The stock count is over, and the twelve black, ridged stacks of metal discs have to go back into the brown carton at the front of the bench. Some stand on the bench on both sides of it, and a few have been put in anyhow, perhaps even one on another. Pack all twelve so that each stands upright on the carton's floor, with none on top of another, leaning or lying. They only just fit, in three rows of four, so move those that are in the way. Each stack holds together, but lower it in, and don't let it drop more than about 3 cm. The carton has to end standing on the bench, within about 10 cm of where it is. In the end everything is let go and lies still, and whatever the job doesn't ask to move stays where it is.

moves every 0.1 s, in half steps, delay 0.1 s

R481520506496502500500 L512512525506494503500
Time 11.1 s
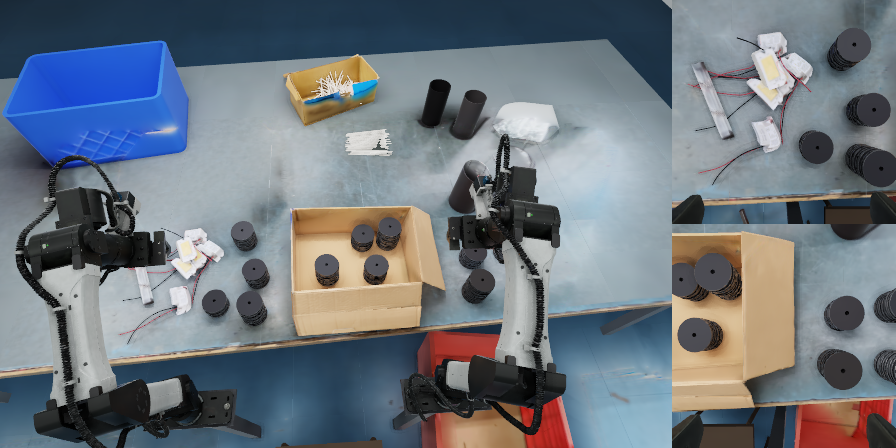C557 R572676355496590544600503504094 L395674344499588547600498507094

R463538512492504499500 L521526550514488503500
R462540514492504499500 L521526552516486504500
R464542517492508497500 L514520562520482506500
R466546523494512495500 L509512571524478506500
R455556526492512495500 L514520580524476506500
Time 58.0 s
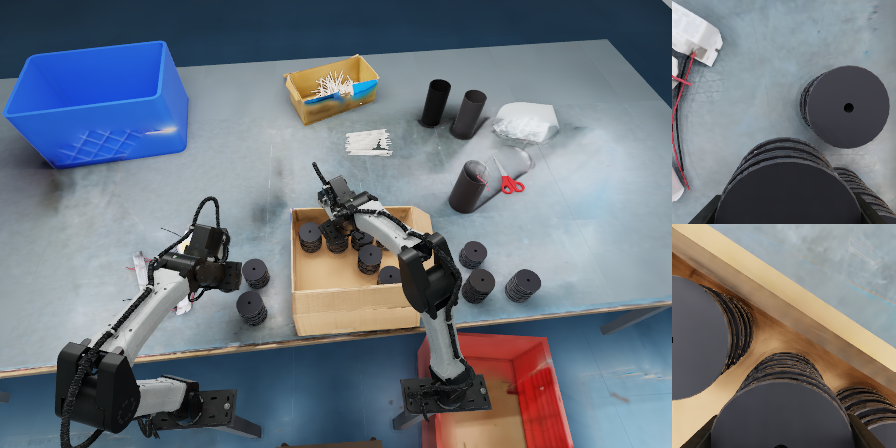C557 R497731391479593531582500557067 L427721352504593536600498494067

R493502509504500502514 L544454522502490504490
R495504506502500500509 L544456524500490502490
R505494492494500495507 L544456524500490502490
R512484479489502493500 L546458524500490504490
R521456470487504493500 L544464518500490504490
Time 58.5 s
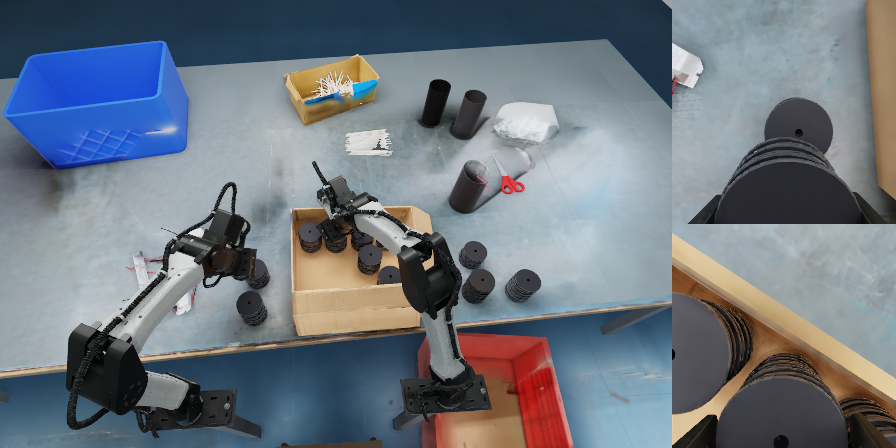C557 R496731393477592533582500557075 L437714357504593537600497497067

R528432464487508493500 L541468516500490504490
R532422463489510493500 L531472511500490504490
R554430457485512491500 L529474511500492504490
R577450451479516488500 L531474513502492504490
R596472445473518483500 L533474513501494506490
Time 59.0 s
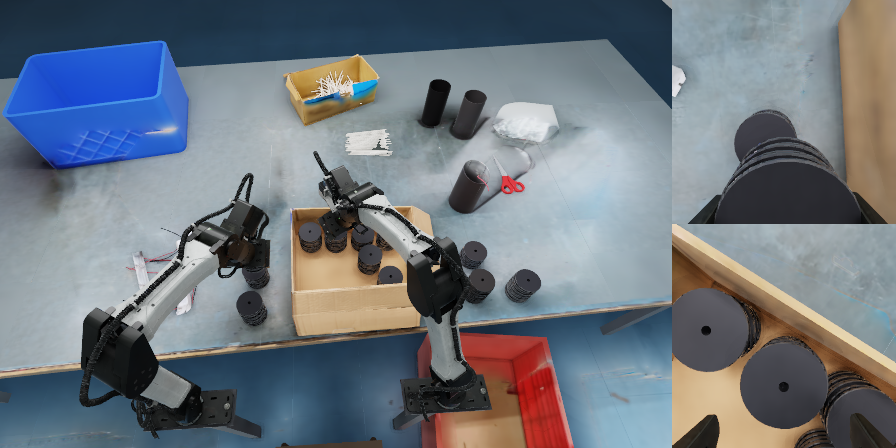C557 R499718389478592532583501555075 L445711360503593537600497499067

R609486450473518483500 L537474516501494506490
R613492453473518483500 L537474516499492506490
R609498450473514485500 L535476513500492504490
R609504450473512485500 L533478511500492504490
R609506450473510487500 L533480509499494506490
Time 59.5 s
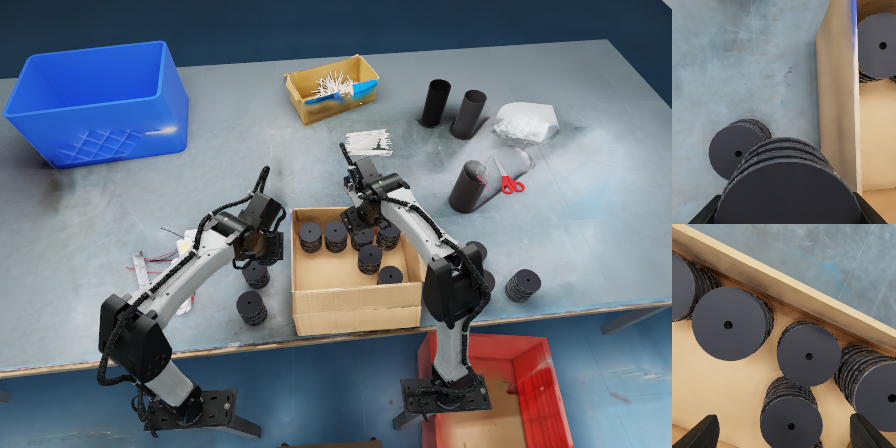C557 R516712386485595528589501546075 L453708364502593537600497501067

R605506452473510487500 L535480509499494506490
R605504452473510489519 L535480511499494506490
R603506452473508489519 L535482509499494506490
R601508449473508491511 L533484509499494506490
R599510447473508493500 L535486509499494506490
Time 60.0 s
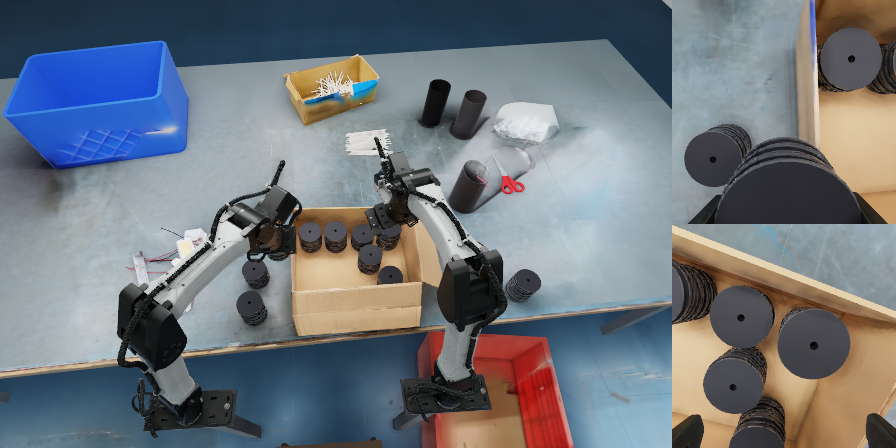C557 R535709385491597524593499537094 L461706367502593537600497503067

R598510447473506493500 L535488507499494506490
R595510449472506495500 L535490509499492506490
R595516453470506495500 L533490507499494508490
R593522457470508497500 L533492507499494508490
R590524462470508497500 L533494507499494508490
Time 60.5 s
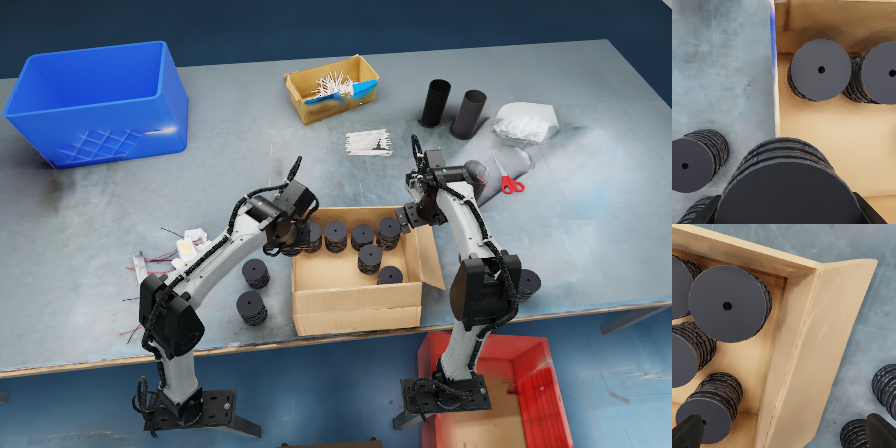C557 R555709383496598519596498528094 L469706370502593536600496505067

R588528466472508499500 L534496505499494508490
R585534470472506499500 L533500507499494508490
R585542474470506501500 L532500505499494508490
R583550476470508501500 L530506505497494508490
R581554474470508501500 L530510503497494510490
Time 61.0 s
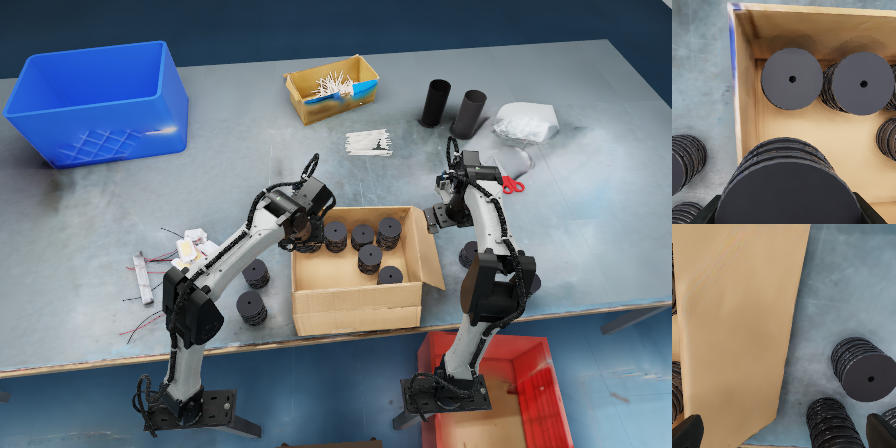C557 R574711382499599515598498520094 L477706373501593536600496507067

R581554472472508503500 L530514501495496510490
R553542475474504503500 L517510496497496510490
R554544483480506502500 L511516495497498510490
R555548489482506500500 L508520497497498510490
R563552492484508500500 L512524501499498508490
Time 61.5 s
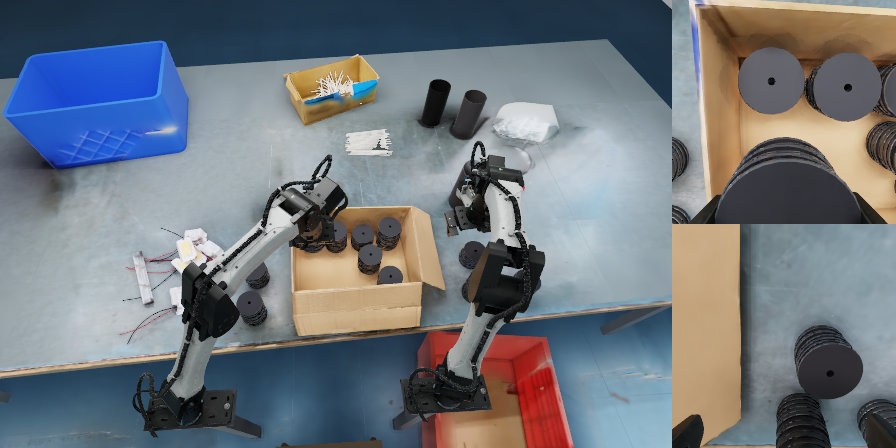C557 R587716382500600510599499513094 L483709374500594534600497508067

R559552494484508500500 L512522501499498508490
R543554492484506500500 L510520499499500508490
R525554488484502502500 L508516501501500506490
R518556484482500502500 L508516503501500506490
R518558480480502504500 L508516503503500506490
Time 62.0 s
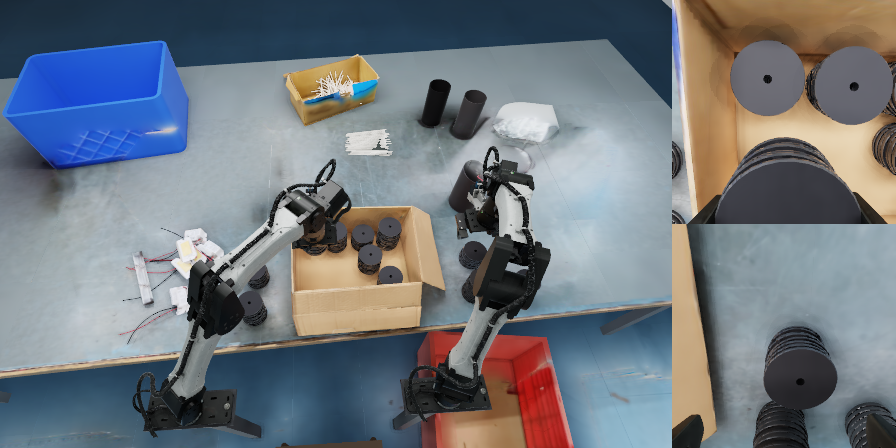C557 R596721382501600509600499508094 L484714374498595532600499508067

R515562473478502504500 L508520503501500506490
R513562469478502504500 L506522501501500506490
R509562467478500504500 L504524498501500508490
R509560467476500504500 L504526498501500508490
R509560467475502506500 L504522498501500508490
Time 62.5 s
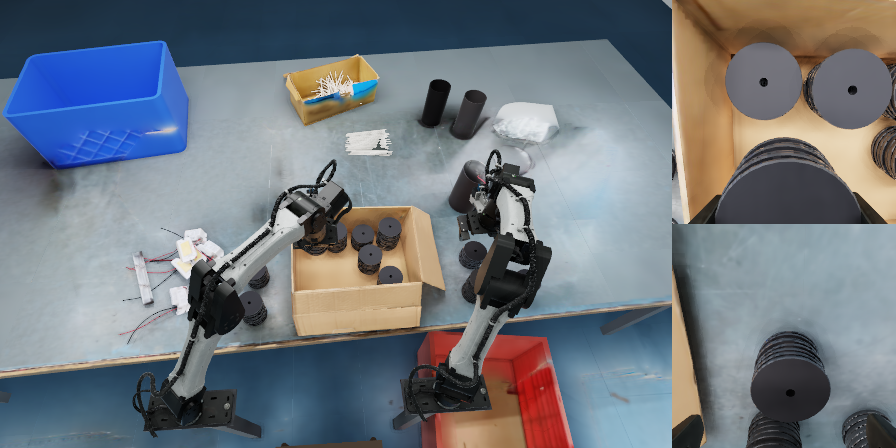C557 R598724383501600508600499507094 L484715375499595532600499508067

R509558469475502506500 L506518501501500506490
R507552469478502504500 L504516498501500506490
R503546468478500504500 L504516498501500508490
R501544468478500504500 L502516496499500508490
R501542468478500504500 L502514496501500508490
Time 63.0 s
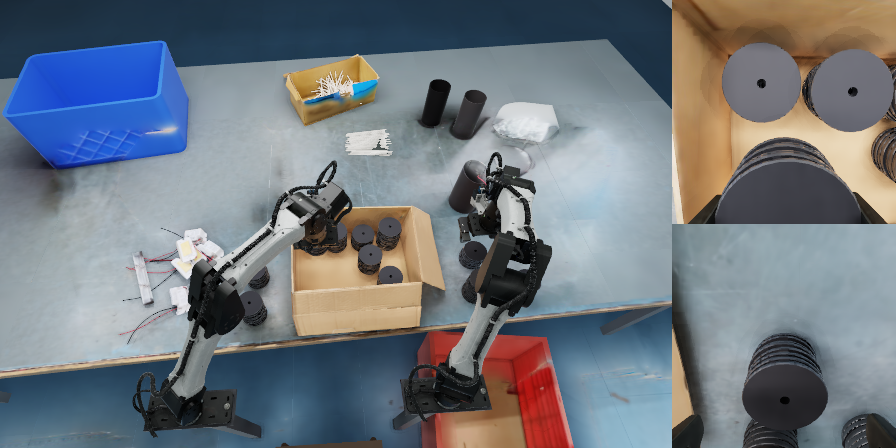C557 R599727383500600507600499506094 L484716375499595532600498508067

R501542468478500504500 L502512496501500508490
R501536470482500504500 L502510496501500506490
R500524474486500503500 L500506498
R498508480490500503500 L496502502
R497500488494500501500 L496500502
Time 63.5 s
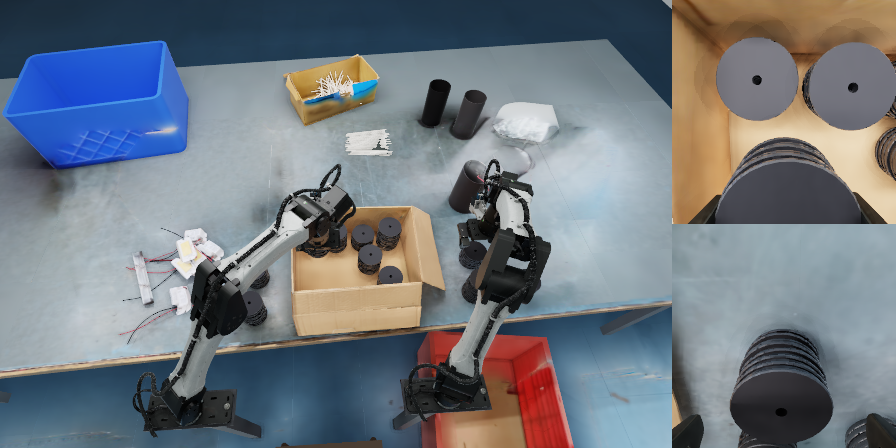C557 R600732380500600501600500506094 L485718375497594533600501507067

R495498491
R496498496
hold
hold
hold
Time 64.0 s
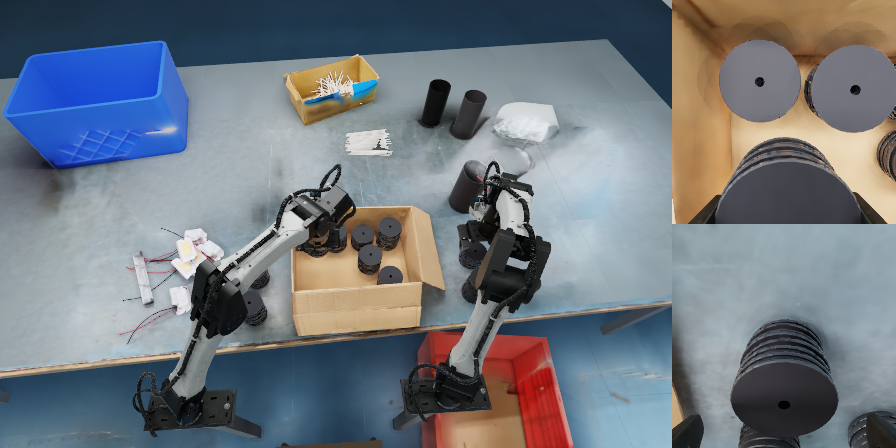C557 R599732379499600498600501506094 L485718375496594533600501508067

R500498504
R500498504
R500498504
R500498504
R500498504
R500498504
R500498504
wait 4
R503518508506500499500 L498494498
R505540515508500497500 L497486494
R503550510508500497500 L496486496
R500550502 L498486496
R502536502504500498495 L500486498
R502522504504500498495 L500484500
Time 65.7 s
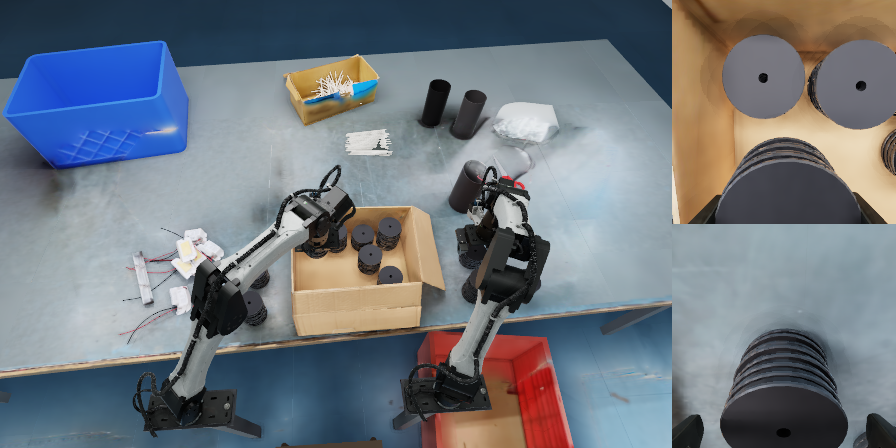C557 R599737378499600499600501506093 L484718374495595532600502508067

R501512506504500498492 L500484500
R502512502502500498495 L500484500
R502512502 L502484500
R502512500 L502484502
R500512500 L502486502
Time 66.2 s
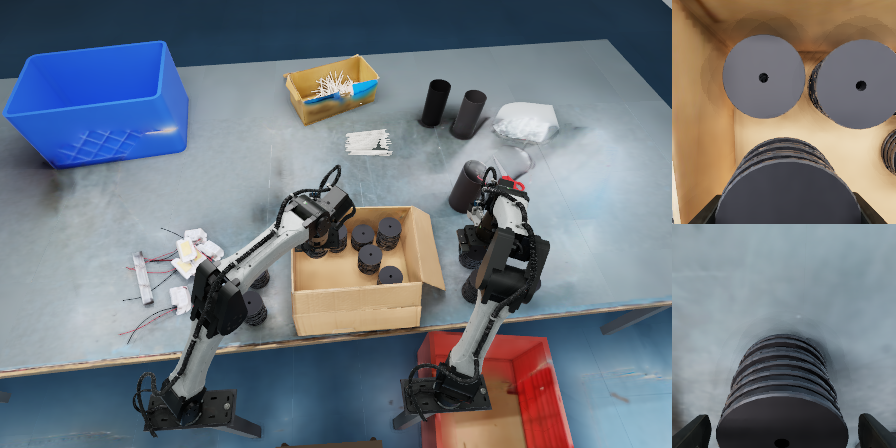C557 R600738379500600500600500506085 L484717374495595532600502508067

R500510498 L502488500
R500504500502500500495 L502492500
R502502500502500500495 L500492500
L500492500
R498496502 L500494500
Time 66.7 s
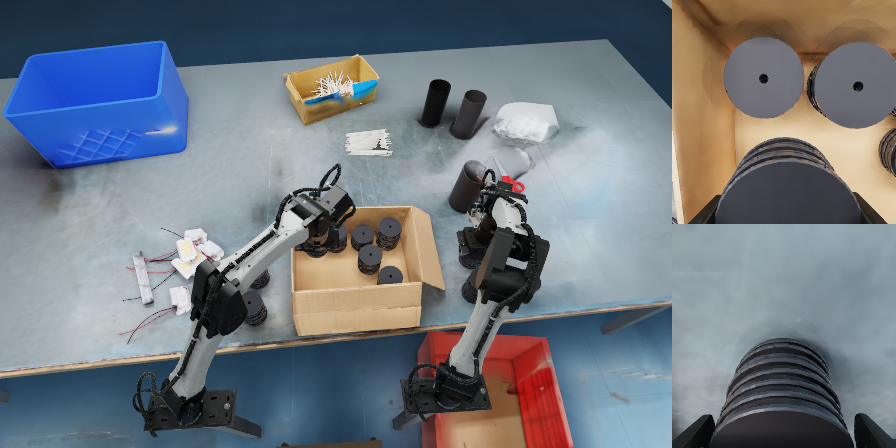C557 R600740379500600500600500506080 L484717374495594533600502508067

R498496500 L500494500
R498496500 L500494500
R500496500500500500495 L504512502
R498496500500500500495 L506530503
R498496500500500500460 L506530505
R500496500500500500460 L504526504
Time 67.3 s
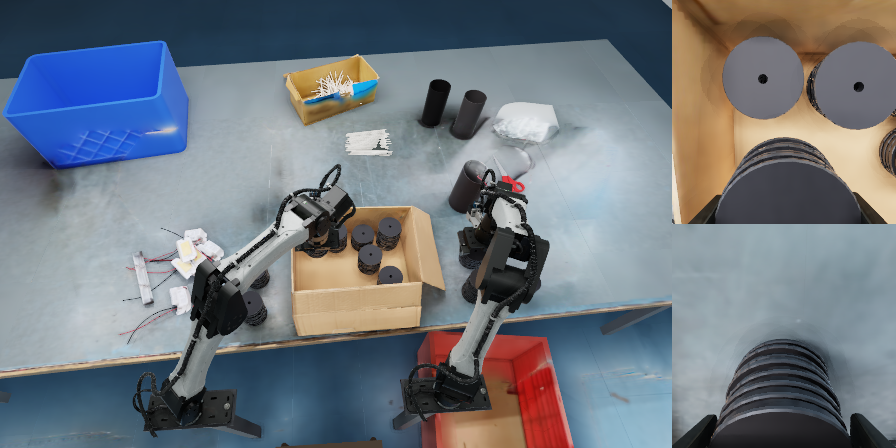C557 R599740379500600500600500506072 L484718374495595532600503508067

R502496500500500500460 L505512507
R500496500500500500460 L506510505
R500496500500500500460 L504510502
R498478500 L502510502
R498458498 L502506502
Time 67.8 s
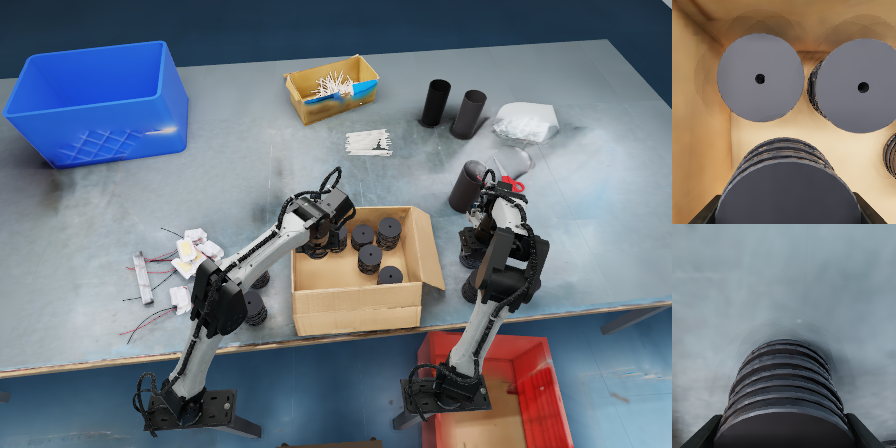C557 R599740379500600500600500506067 L485720375495595532600502508067

R498436502506500499490
R501416508510500497490 L502498502
R490400503513500495490
R480384496512502497490
R465380485510502497490 L500494498
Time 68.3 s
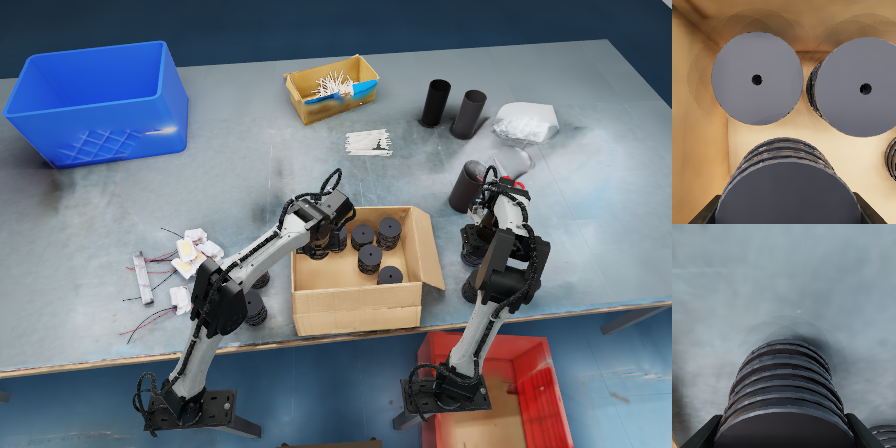C557 R599735379500600500600500506067 L485721375495594533600502508067

R452384477508502499490 L500494498
R442394472 L500494498
R441400468 L500494500
R440404472506506501490 L506510505
R440404472508506501490 L509524511502500498490
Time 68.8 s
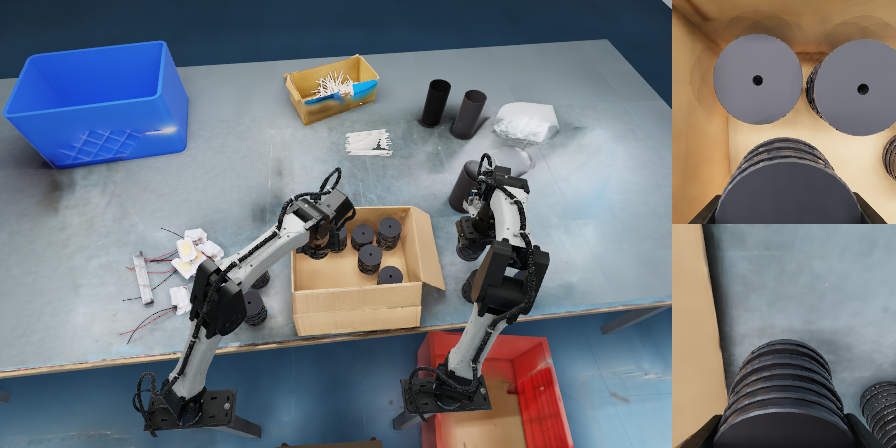C557 R589719375500600502600500508067 L485720375496594533600502508067

R438406472508506501490 L513554513504500496490
R436410472510506501490 L515582515504500496490
R454428477508506501490 L511568513
R452432477508506501490 L513564515507500495490
R448432477508508501490 L515572515507500493490
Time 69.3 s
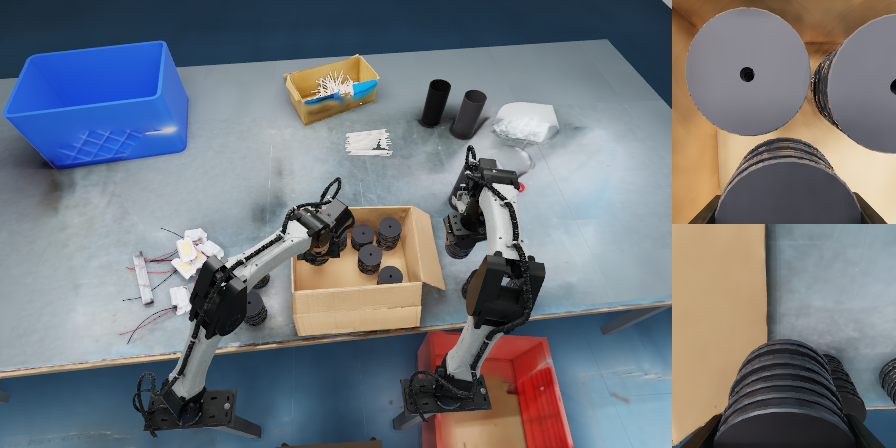C557 R580710371500600503600499508067 L485730375496594533600501508067

R456440482510506501490 L509564509504500496490
R448434481510506501490 L505550507
R444434479512506501490 L507540507
R430438475510506503490 L502536502500500498490
R420442472510506503490 L500524500
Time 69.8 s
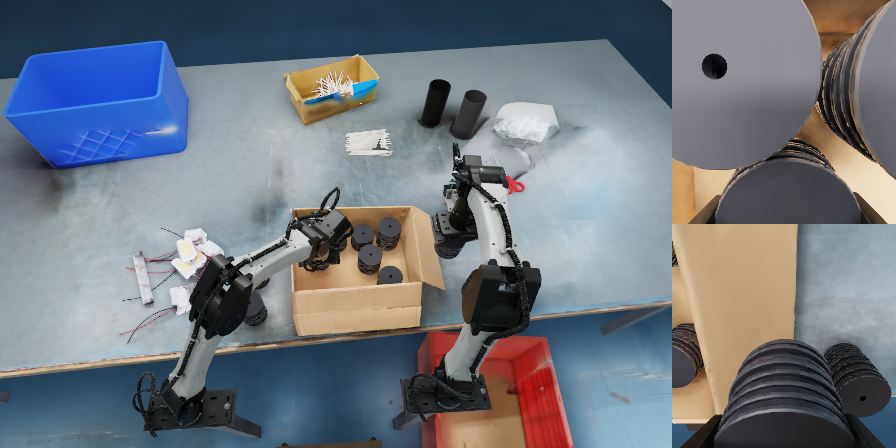C557 R568704368500600504600500508067 L485741375497594534600500508067

R422454470508508503490 L504508504500500500514
R424464471506510503490 L506508503500500500509
R424476475508510503490 L502478498498500502508
R424486479508510503490 L499450494
R431494485508510503490 L493422489496500502500
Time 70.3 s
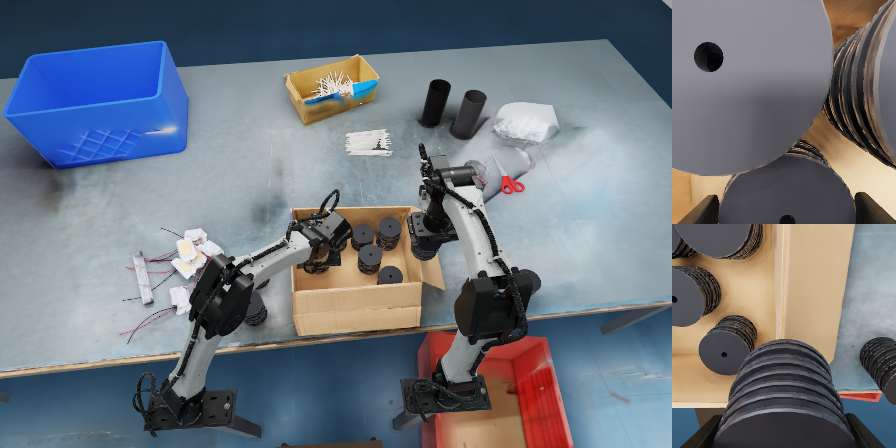C557 R553701365499600504600500508067 L485740375497594535600500508076

R438498496510510503490 L490406481496502504500
R449496505512510503490 L484414476493502505500
R451504507510508503490 L477424468491504509500
R451510507508506501490 L472434461487504513500
R453518506504506500490 L470440459487506515500
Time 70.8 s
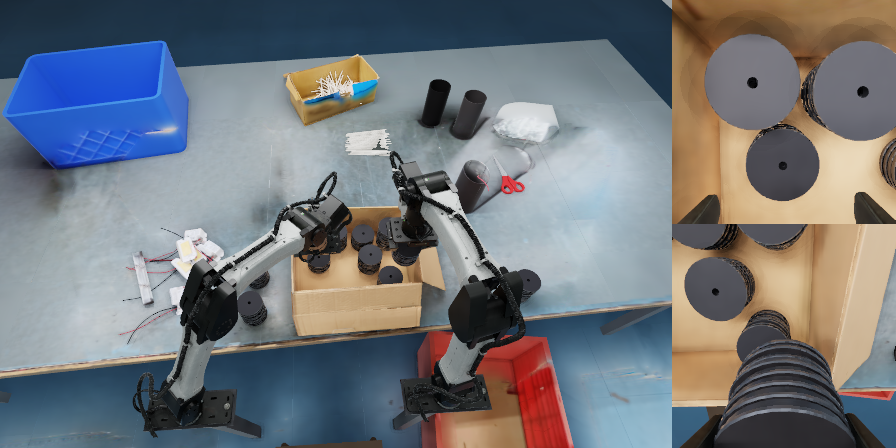C557 R541703362499600504600501507067 L485722375500593538600497508076

R445524505502506500490 L456442456486508517500
R437532504500506500490 L441446450486512517500
R451528505500506500490 L448464459488512517500
R445528503502506500490 L442472474497514510519
R440526502502508500490 L433484490504516504519
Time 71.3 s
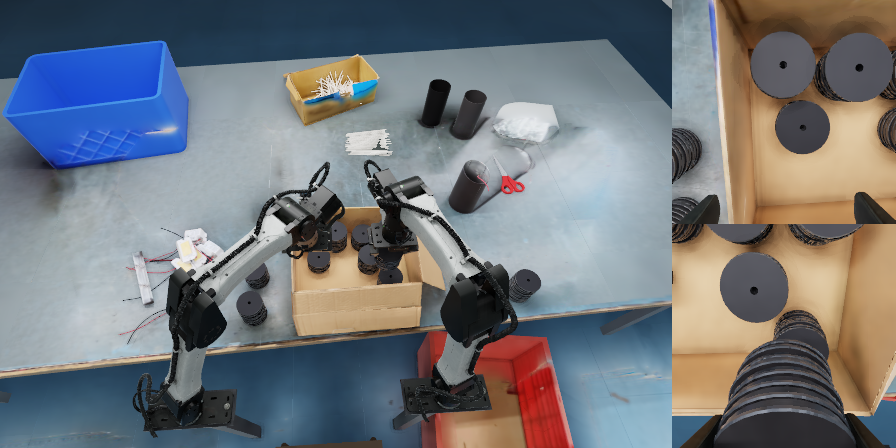C557 R530707361498600503600501508067 L479707369499593537600500504080

R428528501504506500490 L412506496506516505511
R420532500502506502490 L411510508510518499500
R443522509504508502490 L445514511508516497500
R445516513508508505490 L457526510506516499500
R438510514508508505490 L459538508506518499500
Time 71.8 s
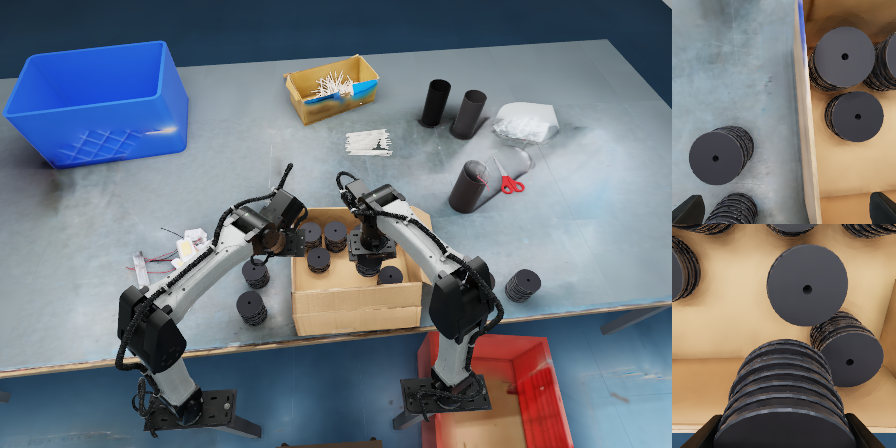C557 R518712359499600502600501508067 L461705365500591541600501499094

R442506515510506505490 L459542504502514500500
R432510514507504507490 L451544505502512500500
R430512515509504507490 L455544508504514498500
R440506516509506507490 L465544505502512498500
R435516512507504507490 L461552506502512498500
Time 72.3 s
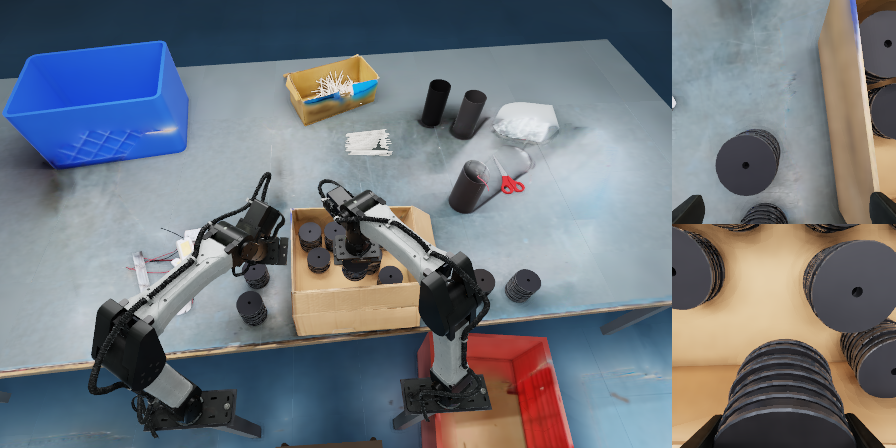C557 R509717358499600502600501508067 L450712364501590543600502494094

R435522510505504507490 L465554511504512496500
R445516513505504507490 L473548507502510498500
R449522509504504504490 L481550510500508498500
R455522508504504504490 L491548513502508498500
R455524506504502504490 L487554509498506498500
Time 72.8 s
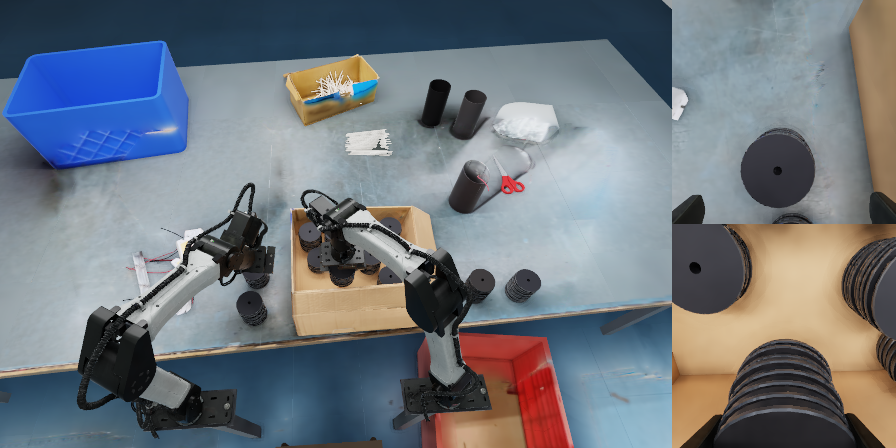C557 R501723356500600500600500508067 L442720363501589545600503492094

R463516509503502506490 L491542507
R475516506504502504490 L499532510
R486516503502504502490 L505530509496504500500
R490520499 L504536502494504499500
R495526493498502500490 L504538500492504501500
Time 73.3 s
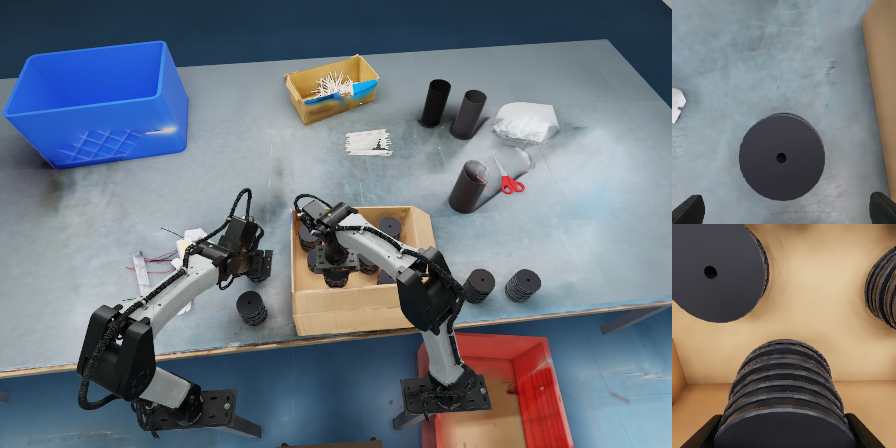C557 R497726356499600501600501508067 L440724363501589546600503492094

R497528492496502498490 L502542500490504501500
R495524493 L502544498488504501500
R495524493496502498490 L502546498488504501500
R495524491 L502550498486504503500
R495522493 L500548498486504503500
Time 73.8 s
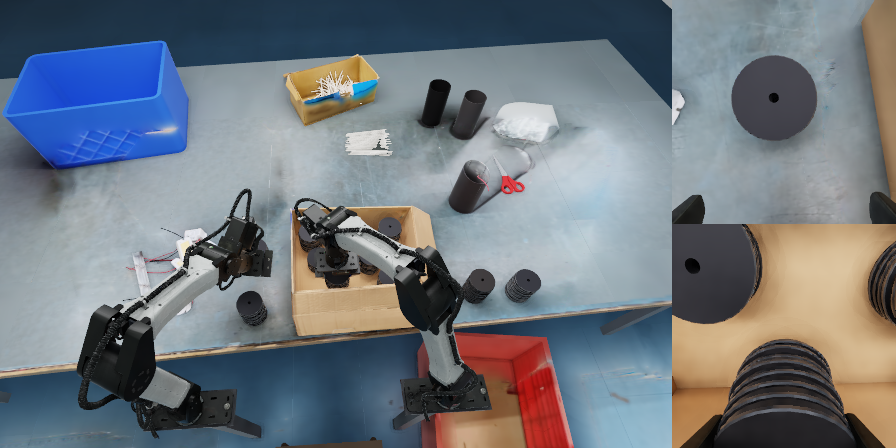C557 R498730355501600499600499508067 L440724364502589546600502492094

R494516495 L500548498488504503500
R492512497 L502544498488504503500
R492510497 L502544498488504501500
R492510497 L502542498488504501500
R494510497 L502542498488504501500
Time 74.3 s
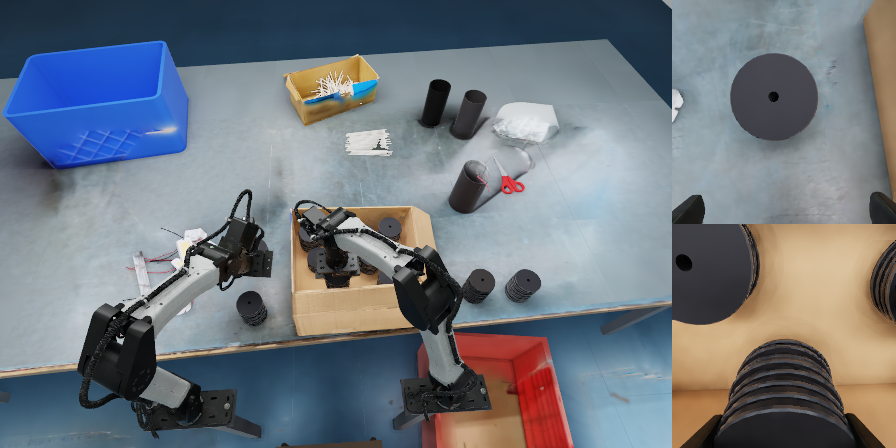C557 R498731355501600499600499508067 L440725364501589545600503492094

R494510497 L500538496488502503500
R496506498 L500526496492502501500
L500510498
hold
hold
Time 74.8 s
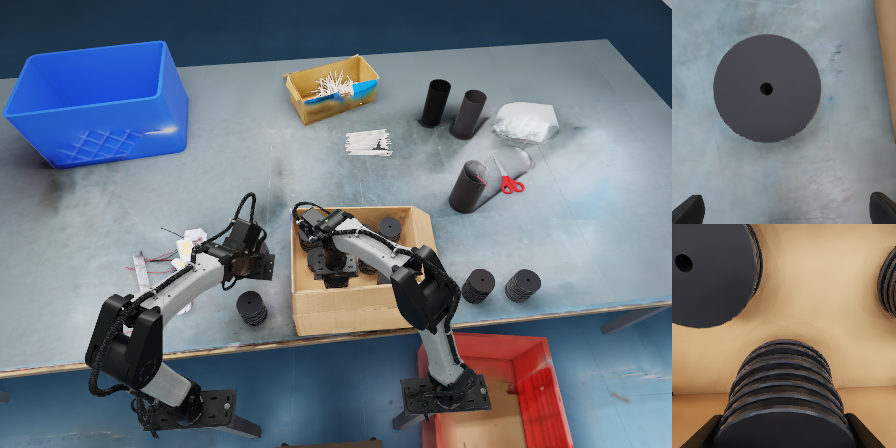C557 R497732355501600499600499507067 L440730363501591541599503490094

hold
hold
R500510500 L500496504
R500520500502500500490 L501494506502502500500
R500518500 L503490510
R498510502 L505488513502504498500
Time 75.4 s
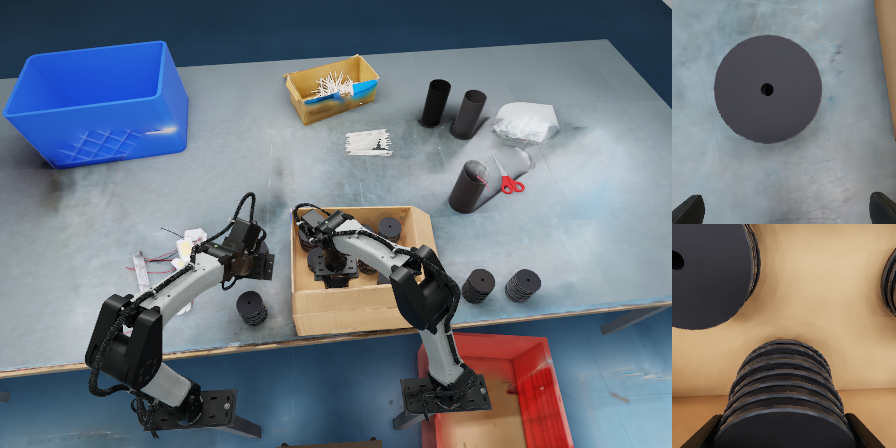C557 R498734354502600498600498507067 L440730363502591541599503490094

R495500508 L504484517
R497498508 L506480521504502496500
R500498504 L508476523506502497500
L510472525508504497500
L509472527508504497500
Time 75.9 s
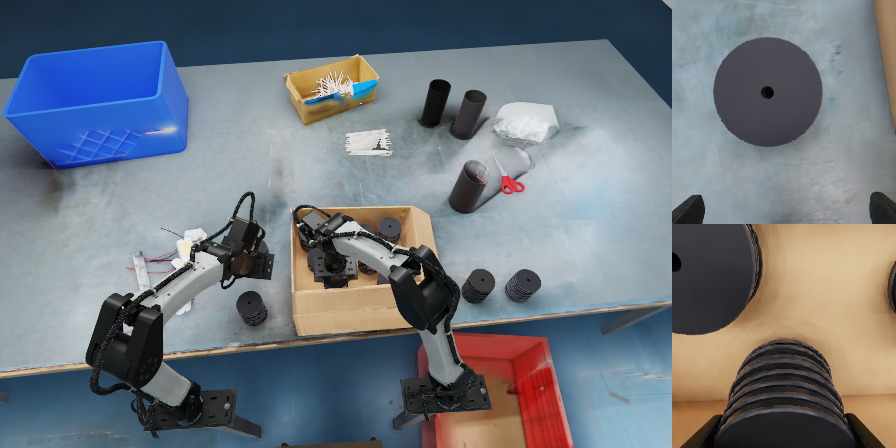C557 R497735354501600499600499507067 L440730364502592540599502488094

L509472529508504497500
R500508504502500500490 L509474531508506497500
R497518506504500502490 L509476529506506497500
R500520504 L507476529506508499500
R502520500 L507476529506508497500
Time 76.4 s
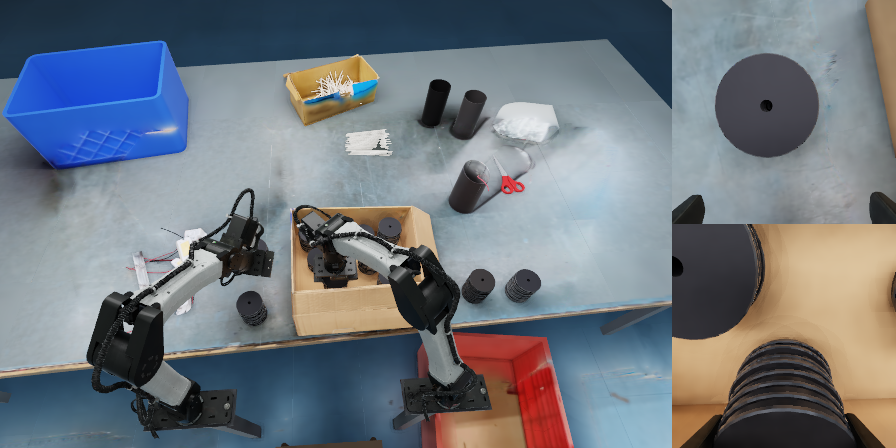C557 R497736355500600499600500507067 L440729366504591541599502486094

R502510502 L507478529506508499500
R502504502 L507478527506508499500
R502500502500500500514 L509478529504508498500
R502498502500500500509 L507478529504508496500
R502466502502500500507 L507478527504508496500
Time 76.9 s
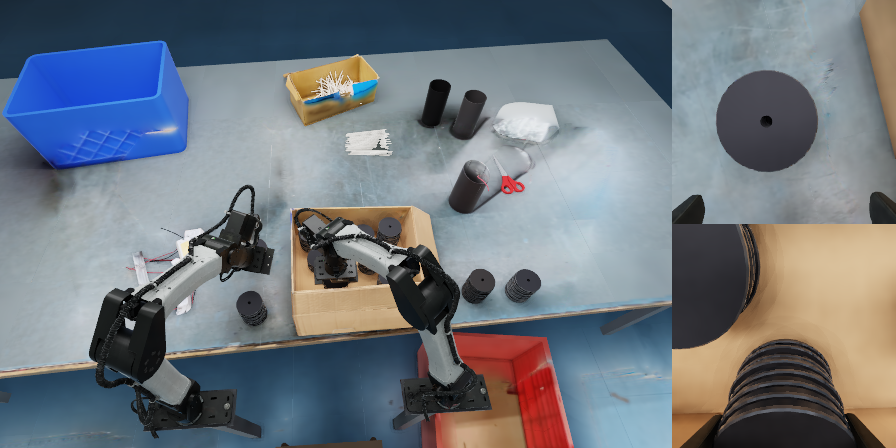C557 R497738354500600500600500507072 L440729369506591541598502481094

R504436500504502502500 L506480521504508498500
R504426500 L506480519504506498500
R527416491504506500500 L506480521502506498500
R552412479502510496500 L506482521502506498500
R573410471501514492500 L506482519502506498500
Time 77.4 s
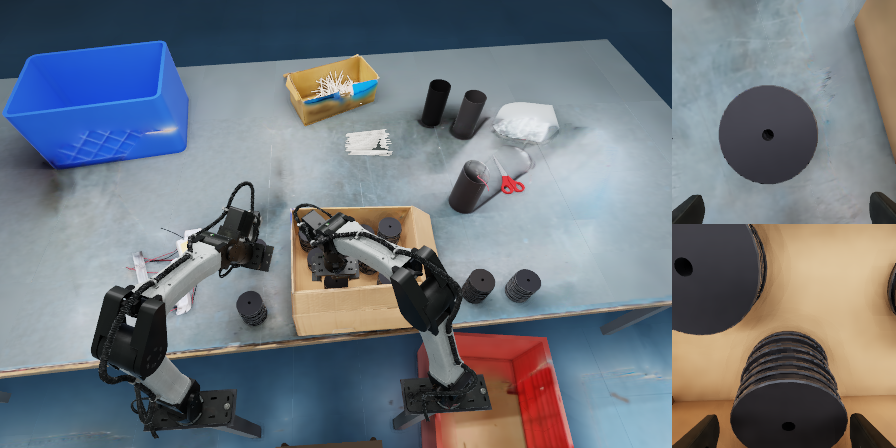C557 R497732355499600501600501506075 L440728371508591541598502478094

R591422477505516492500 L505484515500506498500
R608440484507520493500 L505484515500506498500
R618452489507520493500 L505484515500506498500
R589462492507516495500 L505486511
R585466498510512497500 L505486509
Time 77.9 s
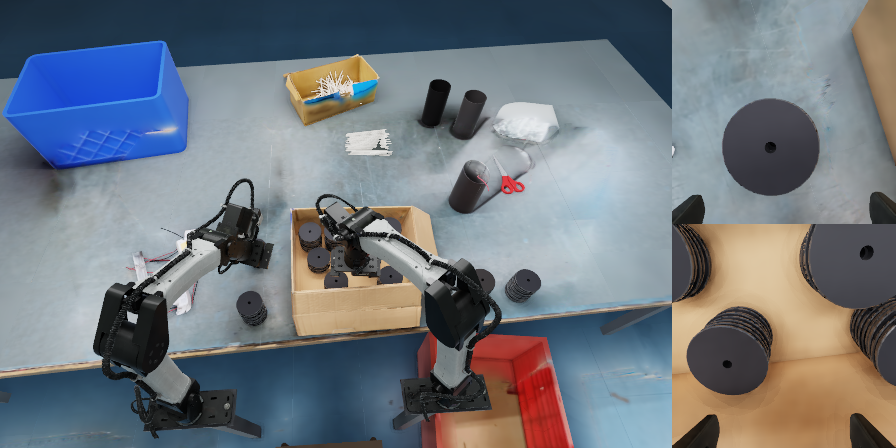C557 R511720353499600505600501496075 L440728373509591541597501475094

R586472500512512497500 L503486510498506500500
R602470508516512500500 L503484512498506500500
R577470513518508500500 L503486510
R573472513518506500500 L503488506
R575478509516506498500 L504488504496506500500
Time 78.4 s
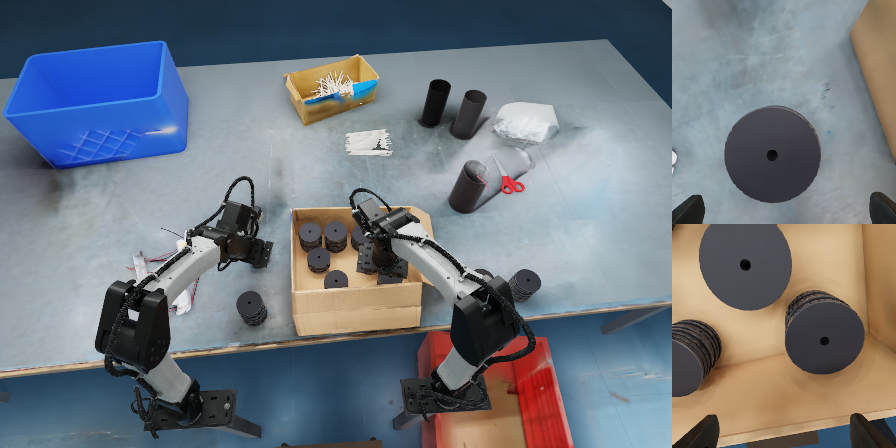C557 R527716352501599510599500485075 L440728374510591541596501473094

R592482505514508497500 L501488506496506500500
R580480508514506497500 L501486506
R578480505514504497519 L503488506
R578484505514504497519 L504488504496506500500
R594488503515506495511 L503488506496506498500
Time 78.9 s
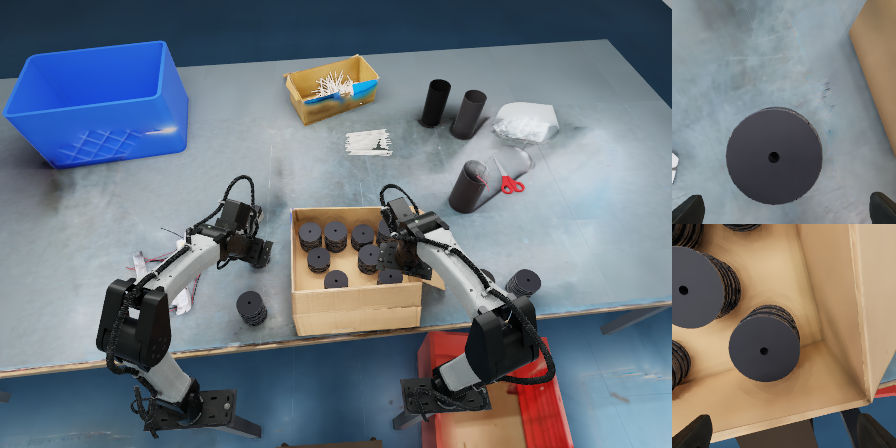C557 R541715352502599515598501478089 L439728374511591540596501471094

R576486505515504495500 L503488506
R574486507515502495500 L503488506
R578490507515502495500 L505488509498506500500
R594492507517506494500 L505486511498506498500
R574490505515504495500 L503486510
